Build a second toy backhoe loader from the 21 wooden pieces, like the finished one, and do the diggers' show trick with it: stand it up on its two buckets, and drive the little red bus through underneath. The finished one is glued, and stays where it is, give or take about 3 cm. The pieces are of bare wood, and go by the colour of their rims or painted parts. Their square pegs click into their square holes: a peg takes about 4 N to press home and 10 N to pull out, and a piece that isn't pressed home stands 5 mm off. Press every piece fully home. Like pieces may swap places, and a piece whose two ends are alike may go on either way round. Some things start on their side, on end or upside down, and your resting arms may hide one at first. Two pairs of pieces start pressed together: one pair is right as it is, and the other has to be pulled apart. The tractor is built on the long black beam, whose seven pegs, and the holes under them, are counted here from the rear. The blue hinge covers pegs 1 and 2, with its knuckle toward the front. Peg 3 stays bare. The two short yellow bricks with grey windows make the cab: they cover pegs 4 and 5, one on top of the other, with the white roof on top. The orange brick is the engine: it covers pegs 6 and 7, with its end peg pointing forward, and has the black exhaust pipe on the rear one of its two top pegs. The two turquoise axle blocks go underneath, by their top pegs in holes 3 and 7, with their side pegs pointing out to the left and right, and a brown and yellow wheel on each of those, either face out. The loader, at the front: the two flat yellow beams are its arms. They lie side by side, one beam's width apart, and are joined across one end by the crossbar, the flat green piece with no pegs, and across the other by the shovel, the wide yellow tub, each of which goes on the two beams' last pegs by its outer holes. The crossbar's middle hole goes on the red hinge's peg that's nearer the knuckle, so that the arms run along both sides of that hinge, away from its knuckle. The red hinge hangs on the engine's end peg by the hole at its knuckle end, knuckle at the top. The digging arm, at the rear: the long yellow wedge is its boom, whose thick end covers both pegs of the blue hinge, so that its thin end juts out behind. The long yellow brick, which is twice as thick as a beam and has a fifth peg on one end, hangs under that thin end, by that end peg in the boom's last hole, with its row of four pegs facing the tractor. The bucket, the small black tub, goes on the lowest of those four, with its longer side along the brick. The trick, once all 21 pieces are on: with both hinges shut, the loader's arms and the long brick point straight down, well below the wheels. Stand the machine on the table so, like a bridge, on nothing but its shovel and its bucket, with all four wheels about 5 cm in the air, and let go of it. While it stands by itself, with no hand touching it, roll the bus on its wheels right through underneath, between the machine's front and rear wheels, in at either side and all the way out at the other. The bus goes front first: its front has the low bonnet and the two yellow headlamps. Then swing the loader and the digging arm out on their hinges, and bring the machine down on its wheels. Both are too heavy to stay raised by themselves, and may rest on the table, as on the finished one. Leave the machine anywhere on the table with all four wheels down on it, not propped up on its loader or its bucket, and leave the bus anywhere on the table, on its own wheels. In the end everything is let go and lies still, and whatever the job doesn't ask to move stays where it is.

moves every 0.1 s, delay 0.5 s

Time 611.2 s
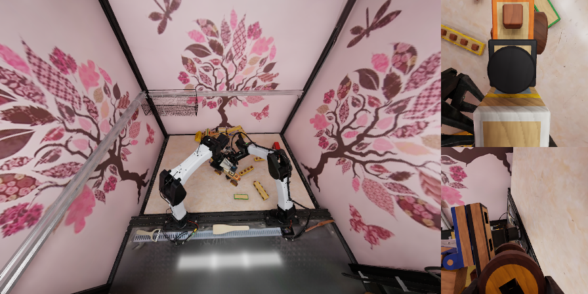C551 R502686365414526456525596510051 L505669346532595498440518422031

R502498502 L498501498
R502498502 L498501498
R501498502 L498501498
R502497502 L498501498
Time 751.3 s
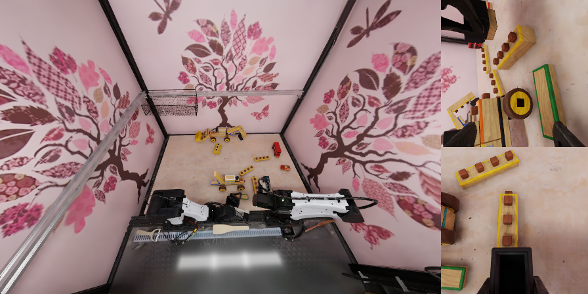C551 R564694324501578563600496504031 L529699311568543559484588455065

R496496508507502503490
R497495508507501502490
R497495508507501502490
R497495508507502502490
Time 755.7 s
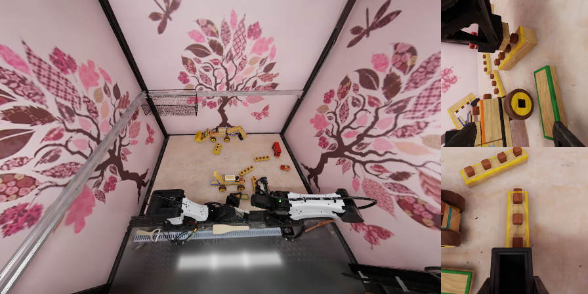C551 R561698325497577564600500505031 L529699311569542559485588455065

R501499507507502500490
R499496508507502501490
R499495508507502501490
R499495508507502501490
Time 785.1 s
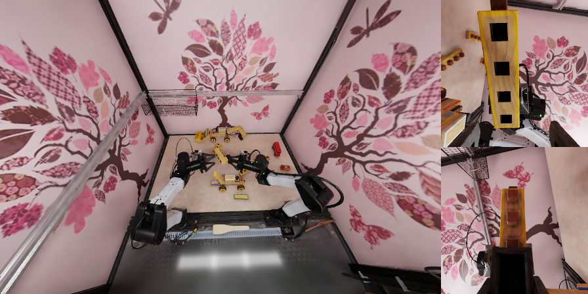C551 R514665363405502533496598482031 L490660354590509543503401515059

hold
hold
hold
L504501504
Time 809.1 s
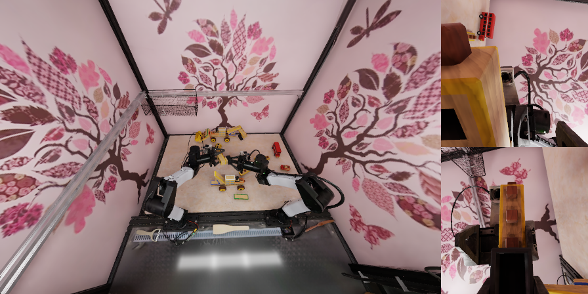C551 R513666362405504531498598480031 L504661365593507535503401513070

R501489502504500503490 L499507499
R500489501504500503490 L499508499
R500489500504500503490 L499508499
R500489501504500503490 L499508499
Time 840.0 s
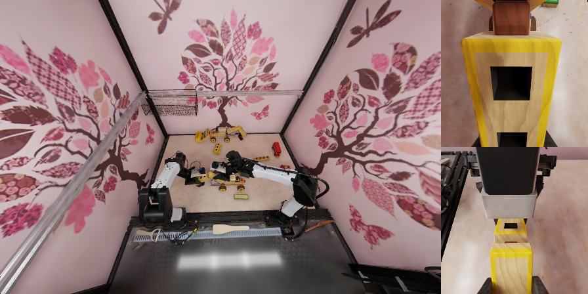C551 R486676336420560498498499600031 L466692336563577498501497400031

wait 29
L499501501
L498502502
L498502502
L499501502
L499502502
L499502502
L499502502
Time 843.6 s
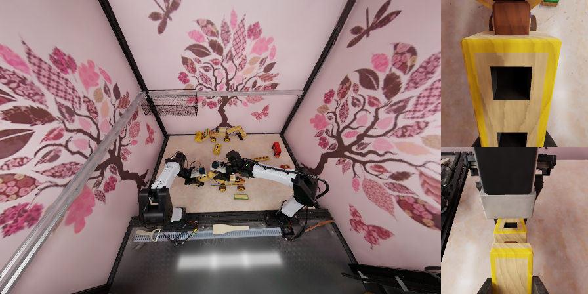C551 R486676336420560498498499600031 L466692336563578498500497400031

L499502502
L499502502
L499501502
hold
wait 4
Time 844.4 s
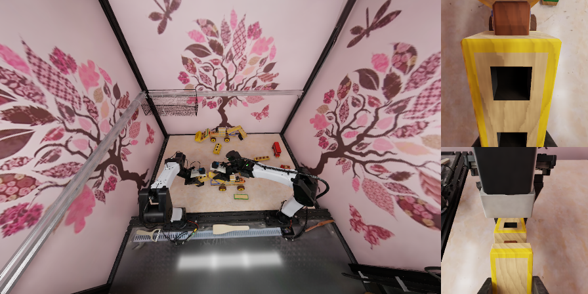C551 R486676336420560498498499600031 L466693336563578498500497400031

hold
hold
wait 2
L501500499
L502500499501500501490
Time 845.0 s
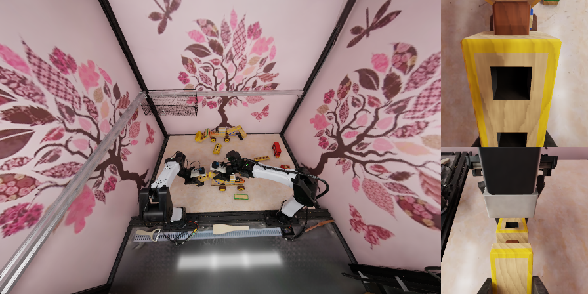C551 R486676336420560498498499600031 L466693336563578498500497400031

L502501499
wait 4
L501500498
L501501497
L501502497
L501502497
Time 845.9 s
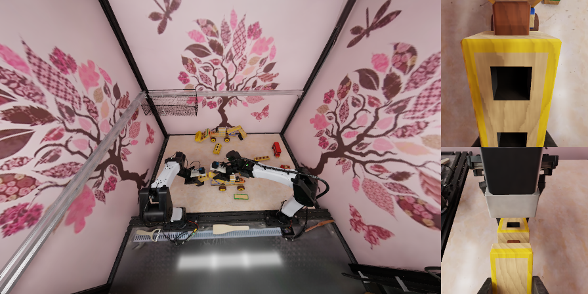C551 R486676336420560498498499600031 L466693337563578498500498400031

L501503497
L501503497
L501503497
L501502497
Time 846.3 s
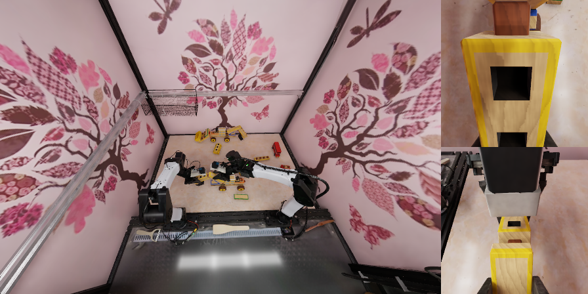C551 R486676336420560498498499600031 L466692337562578500501499400031

L501503496
L501502497
L501502497
L500502498
L500502498
L500502497
L500502498
L500502497
L500502498
L500502498
L500501498
L500502498
L500502498
L500501498
L500502498
L500501498
L500501498
L500501498
L500501498
L500501498
L500501498
L500502498
L500502497499500499490
L500503497498500498490
L500502498
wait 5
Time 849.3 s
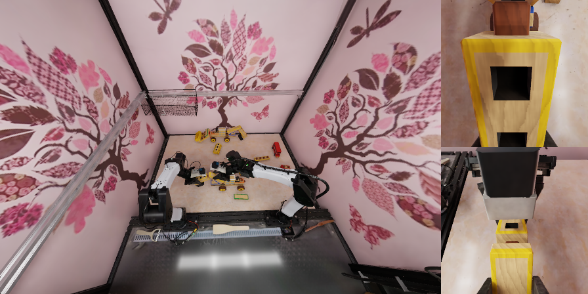C551 R486676336420560498498499600031 L466693336562578499501498400031

hold
hold
hold
hold
hold
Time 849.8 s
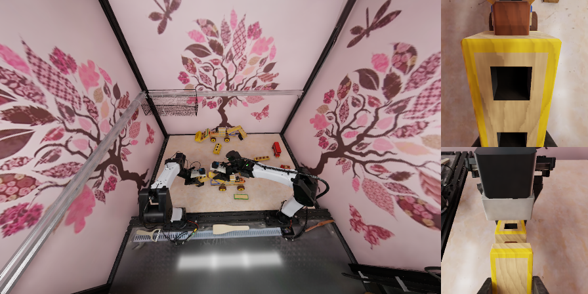C551 R486676336420560498498499600031 L466693336562578498500498400031

hold
hold
hold
hold
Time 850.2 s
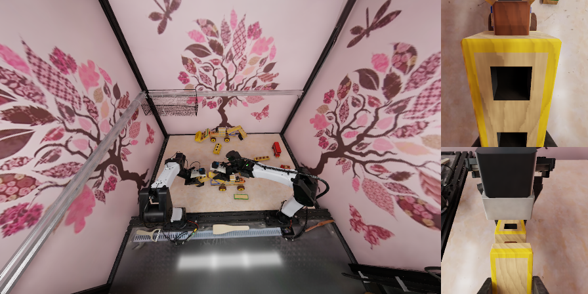C551 R486676336420560498498499600031 L466693336563577498500497400031

hold
hold
hold
hold
hold
L500500501
L500499502501500501490
L500499502
L500499502
L500499502
L500499502
L499499502
L499499502
L499499502
L499499502
L499499502
L499499502
L499499502
L499499502
L499499502
L499499502
L499499502
L499499502
L499499502
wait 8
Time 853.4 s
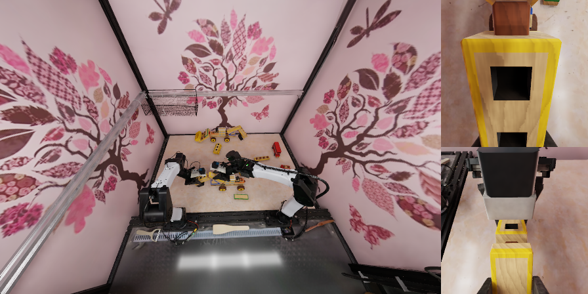C551 R486676336420560498498499600031 L466693336563577498500497400031

hold
L501499499
L503499499
L503498499
L504499499
L504499499
L504499499
L505498500
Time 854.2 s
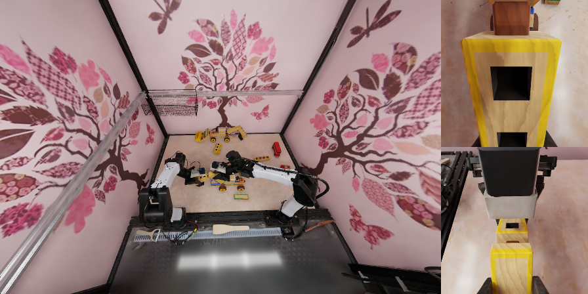C551 R486676336420560498498499600031 L466693336563578499501498400031

L505497500
L506496500
L506496500
L506497500
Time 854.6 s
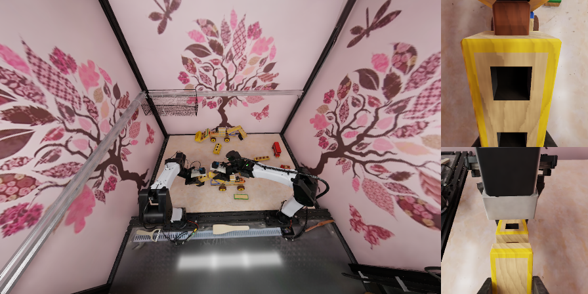C551 R486676336420560498498499600031 L466692336563578499501498400031

L505497500
L505497500
L505497500
L505498500
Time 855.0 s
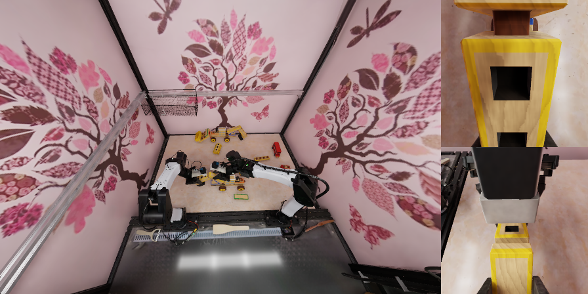C551 R486676336420560498498499600031 L468692336563578499501498400031

L505497500
L505498500
L505498500
L505498500
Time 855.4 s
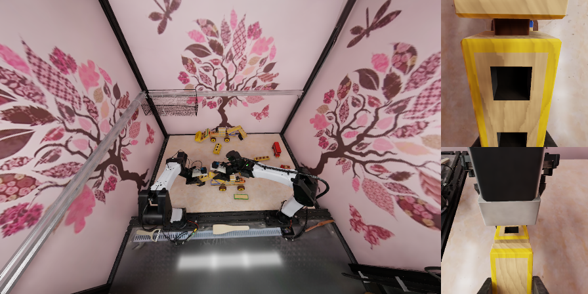C551 R486676336420560498498500600031 L468691336562579499502498400031

L505498500
L505498500
L504498500
L504498500
L504498500
L504498500
L504498500
R498504498500499499490 L510491500501503495490
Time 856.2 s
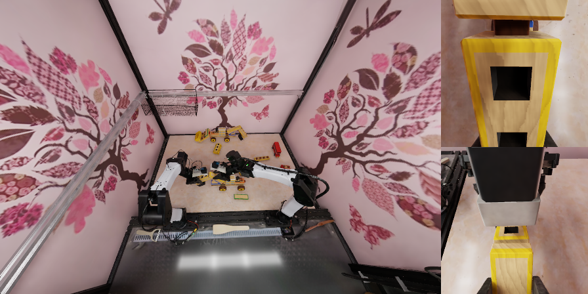C551 R486676337420560499498500600031 L468691336562579499502498400031

R497509494499499498490 L516484501502504492490
R496515492498498497490 L522477500503504487490
R496515492498498497490 L520479500502503487490
R496515493498498497490 L520480500502503487490
R496515493498498497490 L520480500502504487490
R497515493498498497490 L520480500503504487490
R496515493498498497490 L520480500503504487490
R497515493498499497490 L519481500502503487490
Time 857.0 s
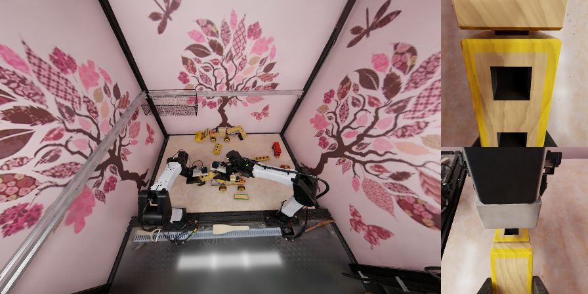C551 R486676336420560498498500600031 L468691337561579499501498400031

R497515493498499497490 L519481500502503487490
R497515493498499497490 L519481500502503487490
R497515493498499497490 L519481500502503487490
R497515493498499497490 L519481500502503487490
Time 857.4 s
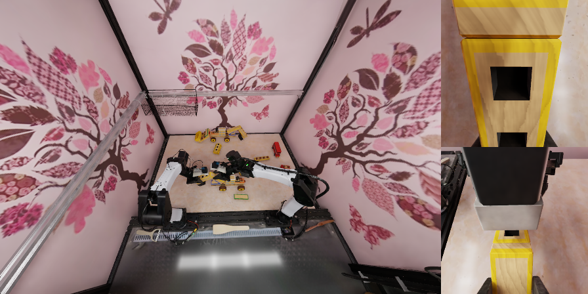C551 R486676336420560498497500600031 L469691336561579499500498400031

R497515493498499497490 L519481500502503487490
R497515493498499497490 L519481500502503487490
R497515493498499497490 L519481500502503487490
R497515493498499497490 L519481500502503487490
R497515493498499497490 L519481500502503487490
R500500500500500500490 L500500500500500500490
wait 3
L501499500500500499514
L501499500500500499512
L501499500500500499511
hold
L498501500
L498502500
L498502499
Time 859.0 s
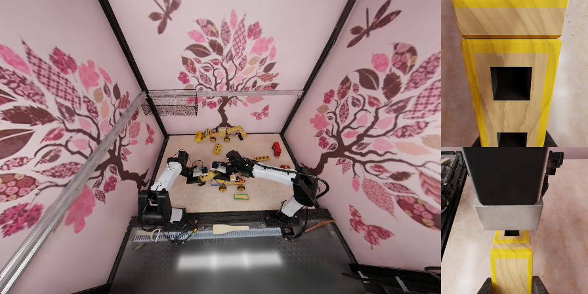C551 R486676336420560498497500600031 L469690337561579499500499400043

L498502499
L492496499
L486491499
L477482498
L469477496
L469478492497502501500
L473482491497503501500
L480490487495504501500
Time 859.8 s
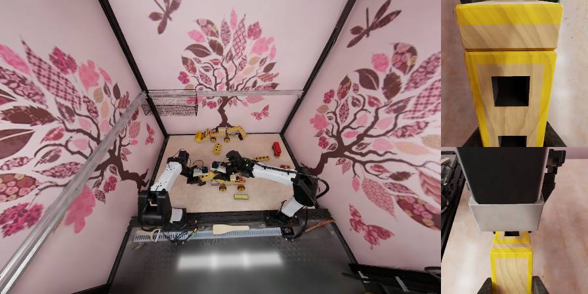C551 R486676336420560498497500600031 L469689337562579499500499400043

L485495486494503501500
L490500487493503501500
L493503489494502501500
L495506491494502501500
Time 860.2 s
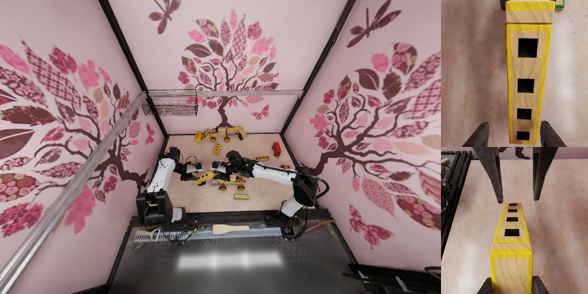C551 R486676337420560499498500600031 L460680339561579504503503400043

L495506492494501501500
L495506493495501501500
L495506494495501501500
L495506494495500501500
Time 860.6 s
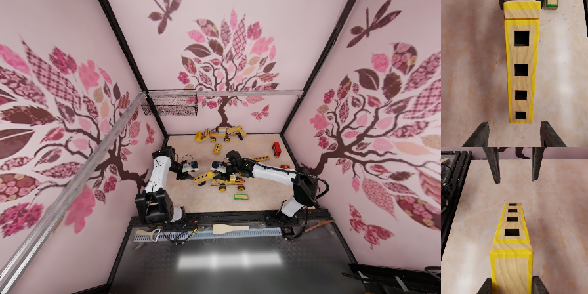C551 R486676336420560498498500600031 L457677338562579503501503400043

L495506494495500501500
L495506495495500501500
L495506494495500501500
L495506494495500501500
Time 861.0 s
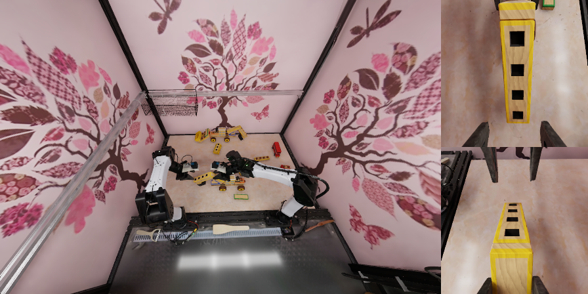C551 R486676336420560498498500600031 L457677337562579502500502400043

L495506494495500501500
L496506494495500501500
L496506494495500501500
L496506495496500501500
L496505495496501501500
L496505495496501501500
L497505495496500502500
L497505496496500502500
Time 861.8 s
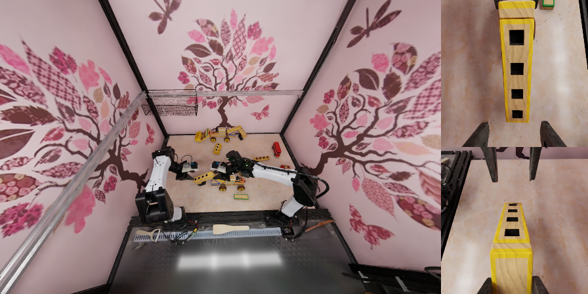C551 R486676336420560498498500600031 L457677337562579501500502400043

L497504496497500502500
L496504496497500502500
L496504496497500502500
L497504496497500502500
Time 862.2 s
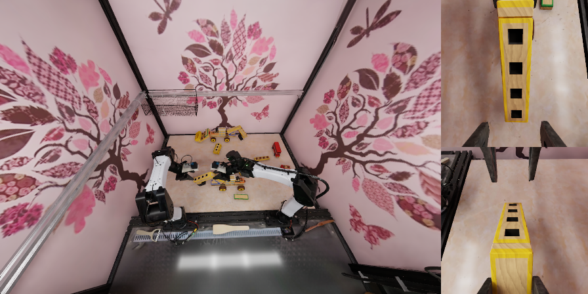C551 R486676336420560498498500600031 L457677337562578501500501400043

L497504496497500502500
L497504496497500502500
L496504496497500502500
R495503498500500494490 L496504496497500502500
R491505497500500488490 L497504496497500502500
R487508498501501481490 L497504496497500502500
R488511501501502475490 L497504496497500502500
R495512504501504476490 L497504496497500502500
R502511506501505478490 L497504496497500502500
R509510506502505483490 L497504497497500501500
R510509506502505485490 L498504498
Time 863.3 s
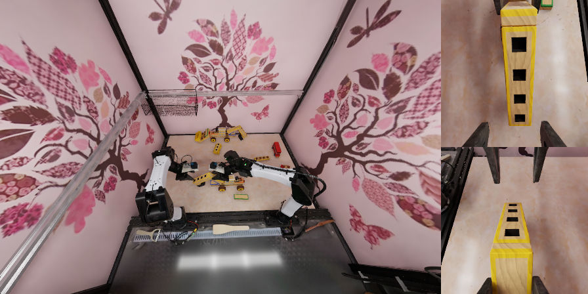C551 R482677335424565496495500600031 L457677337562578501500501400043

R509508506502505488490 L498503499
R508507506502505489490 L499502499
R507506506502504490490 L499502499
R507507506501504490490 L499501499
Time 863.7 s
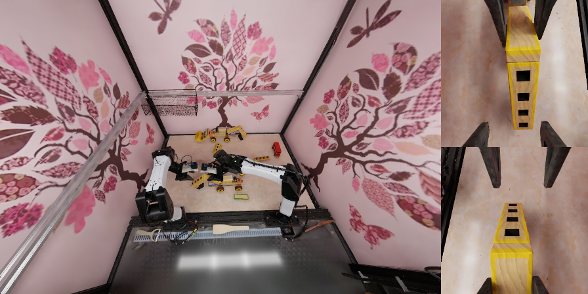C551 R477680334437577496494500600031 L456677336561579500500500400043

R508506506501504491490 L499502499
R508505506501504493490
R508505505502504494490
R507504505502504494490
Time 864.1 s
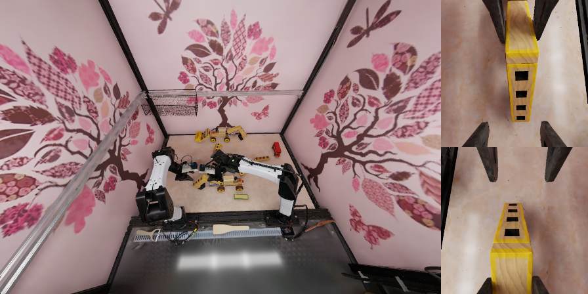C551 R477681334442581497494500600031 L456678336561579499500499400043

R507504505502504495490
R507504506501504495490
R507504506501504495490
R507504506501504495490
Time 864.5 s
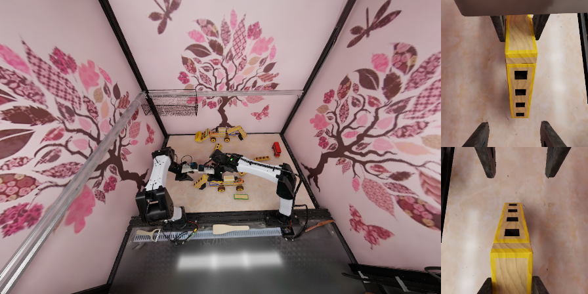C551 R477681334444583497494500600031 L456678336561579499500499400043

R507504506501504495490
R507504506501504495490
R507504506501504495490
R506503505501503496490
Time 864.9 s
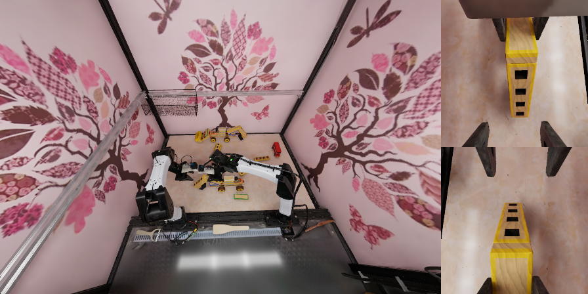C551 R477681334444583497494500600031 L456678336561579499500499400043

R505503505501503497490
R505503505501503497490
R505503505501503497490
R505503505501503497490
R505503505501503497490
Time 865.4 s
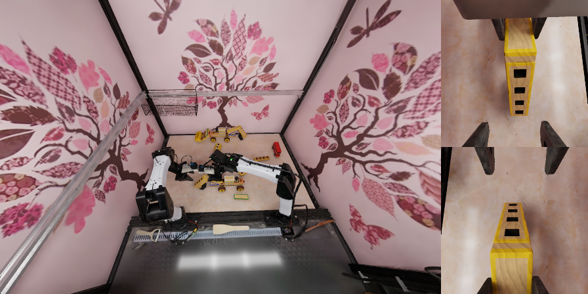C551 R477682334446584497495500600031 L456678336561579499500498400043

R505503505501503497490
R505503504501503497490
R504503503501502498490
R503503502
R503503502
R503503502
R503503502
